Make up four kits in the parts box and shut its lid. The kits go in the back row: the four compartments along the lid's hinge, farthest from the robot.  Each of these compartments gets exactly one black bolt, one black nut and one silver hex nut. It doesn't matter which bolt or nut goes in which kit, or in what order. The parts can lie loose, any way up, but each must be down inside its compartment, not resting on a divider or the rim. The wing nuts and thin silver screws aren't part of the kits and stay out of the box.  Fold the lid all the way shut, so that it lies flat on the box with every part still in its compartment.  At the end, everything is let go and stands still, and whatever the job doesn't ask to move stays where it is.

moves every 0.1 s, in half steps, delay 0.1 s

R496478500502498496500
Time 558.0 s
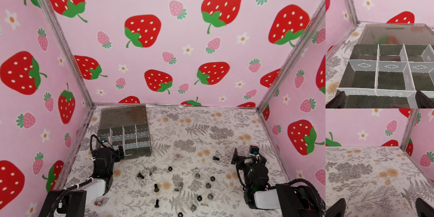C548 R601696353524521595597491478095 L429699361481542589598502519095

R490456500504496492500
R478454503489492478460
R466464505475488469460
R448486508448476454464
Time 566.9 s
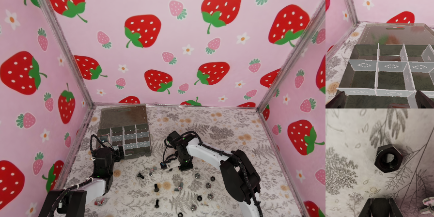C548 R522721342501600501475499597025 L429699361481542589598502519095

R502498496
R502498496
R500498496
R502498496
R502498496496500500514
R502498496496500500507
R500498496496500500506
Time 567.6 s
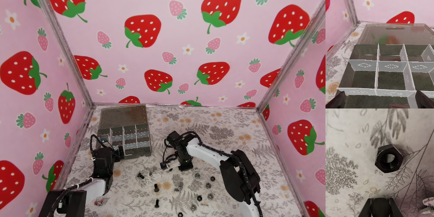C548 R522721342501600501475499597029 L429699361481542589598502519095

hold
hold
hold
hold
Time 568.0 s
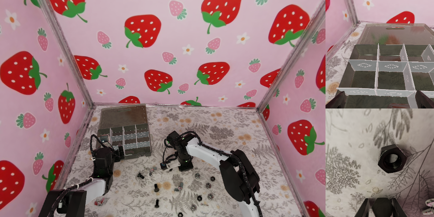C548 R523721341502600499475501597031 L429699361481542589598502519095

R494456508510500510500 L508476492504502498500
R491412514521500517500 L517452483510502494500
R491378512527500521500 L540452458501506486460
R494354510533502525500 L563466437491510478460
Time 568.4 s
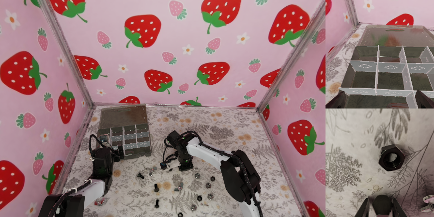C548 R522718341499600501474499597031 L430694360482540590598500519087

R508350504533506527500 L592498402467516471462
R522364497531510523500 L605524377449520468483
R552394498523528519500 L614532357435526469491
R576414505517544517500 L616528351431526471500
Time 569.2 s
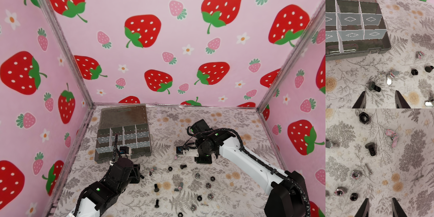C548 R541690342488597521510480597031 L468689327523572566597476492040

R677462522511626520500 L595522348431524489500
R679462518513630521500 L586512366442520491500
R679460518517632523500 L564520401452510498500
R677460518519634523500 L547526424460506504500
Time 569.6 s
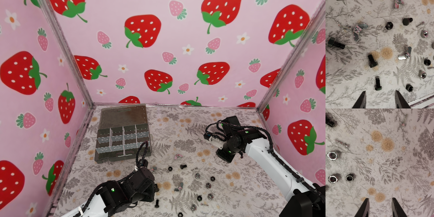C548 R569686344495596526567484572031 L485693305536587534593468483040

R675484520513632523500 L524522453472500505500
R671508522507630524500 L511516473480498505500
R649506523509614522500 L503506486488496503500
R627496528515600517500 L502498492492498502500
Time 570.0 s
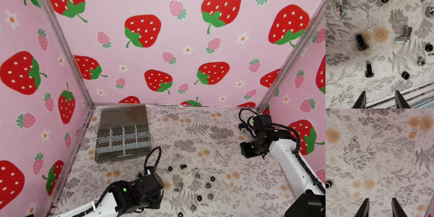C548 R597686344504596526599492515031 L490698298534592522594469486040

R587476530521572511500 L502494494
R561464531524552507500 L502492494
R535470530522532503500 L500494494
R523478527518520499500 L498496494
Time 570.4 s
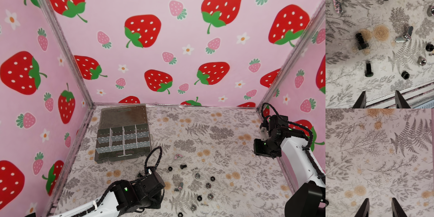C548 R610687345507597525598498479031 L490698298533592521594469487040

R517482523516512497500 L500496494
R517480523514510495500 L500498496
R517480523516508495500
R519480523514508495500
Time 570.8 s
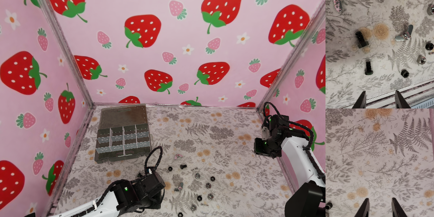C548 R610687346507596526597500475031 L490697298533592519594469488040

R517482519514506493500
R513484513510504496500
R506488508506502496500
R504490502
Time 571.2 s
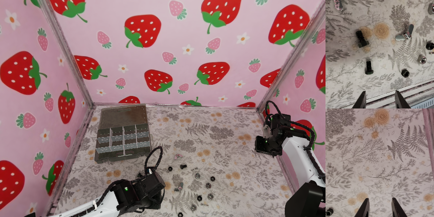C548 R612686348508595530596501473031 L490697298533593519594469488040

R502492500
R502492498
R502494498
R502496498
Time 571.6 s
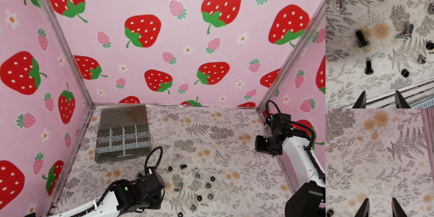C548 R612685349509595531596500472031 L490697298533593519594469488040

R500496498
R500498496
hold
hold
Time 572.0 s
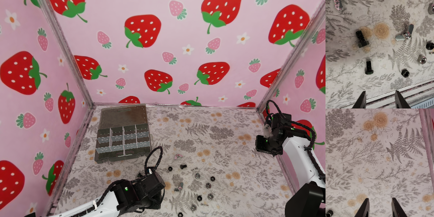C548 R612684349509594532596500472031 L490697298533593519594469488040

hold
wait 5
L500510500498500504500
L500520498496500508500
L502544498491500518500
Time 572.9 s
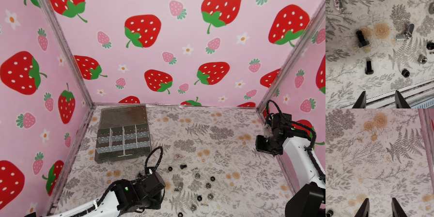C548 R612684349509594532596500472031 L490698297532593518595470488040

L502562498485500527500
L502584500480500535500
L500594498478498541500
L498582498482498535500
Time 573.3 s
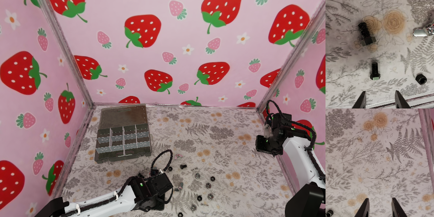C548 R612684349509594532596500472031 L490709297516598509598485489040

L496568496485500529500
L494540498491498518500
L494524500495498514500
L494512498496498508500
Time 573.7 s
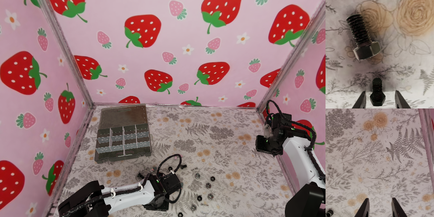C548 R612684349509594532596500472031 L491720297502600501599498490040

L490506498498500506500
L488504497498500506500
L488504497498500506500
L486504497498500506500
L486504497498500506500
L486504497498500506500
L488504497498500506500
L488504497
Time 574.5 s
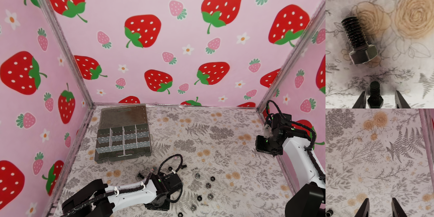C548 R612684348509594531596500472031 L492721297501600500599499490040

L490502496
L492502498
L494502500
hold
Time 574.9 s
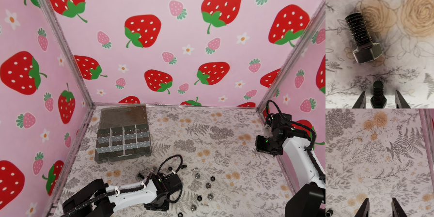C548 R612684348509594531596500472031 L491721297499600499599501490040

hold
L498502498500500500460
L498502498500500500460
L498502498500500500481
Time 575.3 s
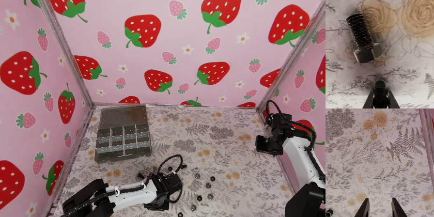C548 R612685348509594531596500472031 L490721297499600500599501490020

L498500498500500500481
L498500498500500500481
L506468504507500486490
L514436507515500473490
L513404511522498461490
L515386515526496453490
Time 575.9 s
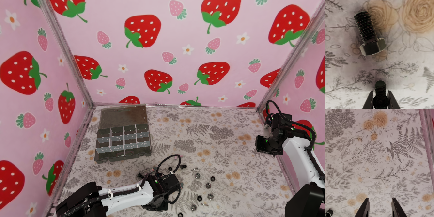C548 R612685348509594531596500472031 L490717296505600503599495490020

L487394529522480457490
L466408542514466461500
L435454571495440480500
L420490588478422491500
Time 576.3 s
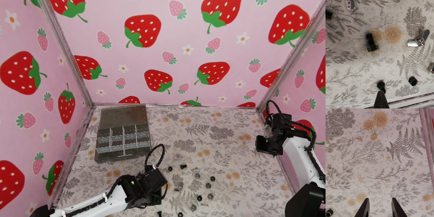C548 R612685348509595531596500472031 L487700302525595518597475500000

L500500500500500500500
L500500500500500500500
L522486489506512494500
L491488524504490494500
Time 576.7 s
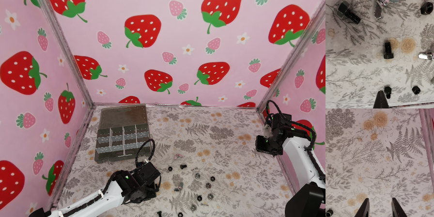C548 R612685348509595531596500472031 L481702305521596517596477514000

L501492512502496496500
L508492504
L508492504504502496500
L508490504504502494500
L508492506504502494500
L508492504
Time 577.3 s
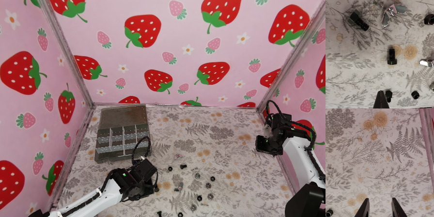C548 R612685348509595531596500472031 L479702307520596518596477518000

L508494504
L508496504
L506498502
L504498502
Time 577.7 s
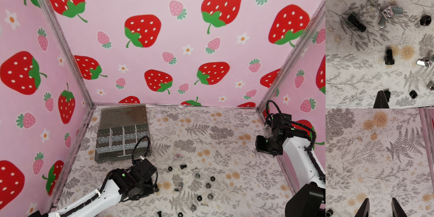C548 R612685348509595531596500472031 L480701308522596519595475517000

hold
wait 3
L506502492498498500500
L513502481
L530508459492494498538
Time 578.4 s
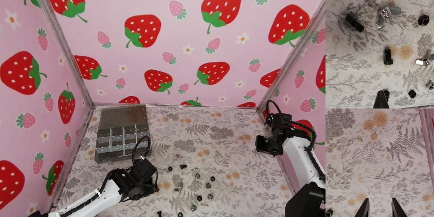C548 R612685348509595531596500472031 L481701307523596519595474516000

L543514438488492497538
L553526426484486499524
L555540422480480503500
L543548436480478509500
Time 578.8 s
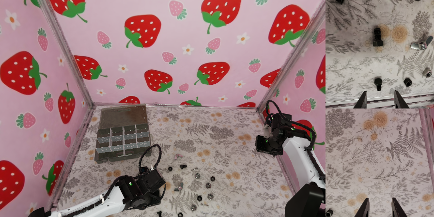C548 R612685348509595531596500472031 L489702297525596513595473515037

L532548453483476513500
L515538477489478513500
L508528492492484510500
L504514502498488506500
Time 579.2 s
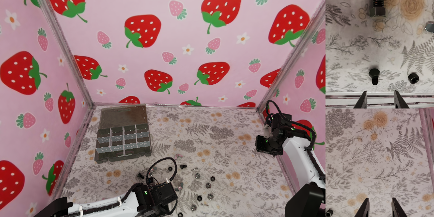C548 R612685348509595531596500472031 L493709289519598506595480523037

L502506504500492504500
L502502504500494504500
L500502502500496504500
L500502502500496504500
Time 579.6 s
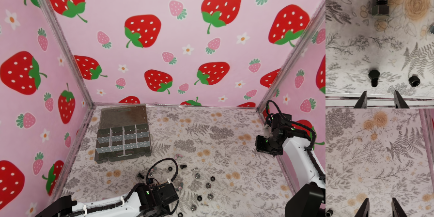C548 R612685348509595531596500472031 L494710289518598506595481526037

hold
hold
hold
hold
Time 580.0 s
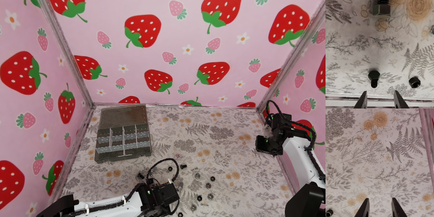C548 R612685348509595531596500472031 L494711289517598505594482527037

hold
hold
hold
hold
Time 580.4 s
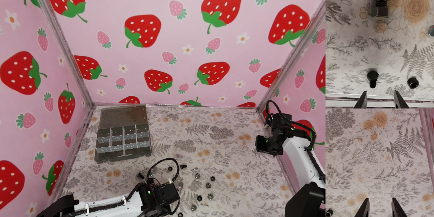C548 R612685348509595531596500472031 L494710289517598506594482528037

L498508498498500504500
L498514498498502506500
L498530496495502512500
L498540496493504516500
L500546496493504520500
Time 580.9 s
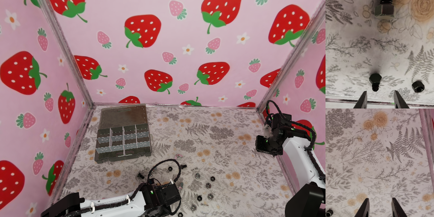C548 R612685348509595531596500472031 L494713289512599504595487528037

L500546496493504520500
L502534498495504514500
L500522500496502508500
L500510500
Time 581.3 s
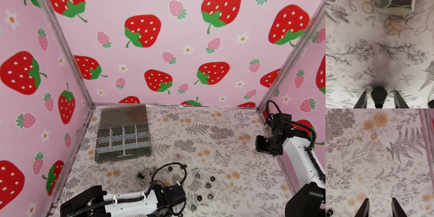C548 R612685348509595531596500472031 L494721288501600500596499527037

L502504502
hold
hold
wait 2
L500502500500502500463
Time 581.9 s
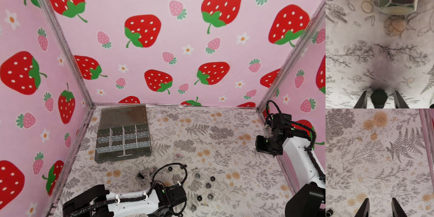C548 R612685348509595531596500472031 L494721288500600500596500527037

L500502500500502500463
L498502500500500500481
L498500500500500500481
L498500500500500500481
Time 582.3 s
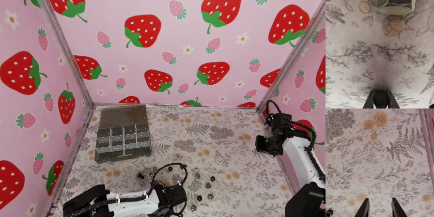C548 R612685348509595531596500472031 L494721288501600500597499526020

L506468504505500486490
L514436505511500471490
L512406507516498457490
L502394506518498451490
L477404519514486457490
L455416534510476464490
